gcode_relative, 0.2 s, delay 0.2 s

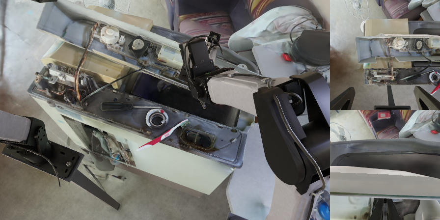R 397 -7 61, 71 16 -68, 6 -99 -16, 7. L 268 355 326, 47 0 -88, 2 -100 0, 92. Camera -76 -77 705, 42 16 -89, 36 -93 0

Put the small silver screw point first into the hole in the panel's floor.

T1 G91 G1 X-0.2 Y-0.1 Z-1.7 A-0.2 B0.2 C0.0 S3.1
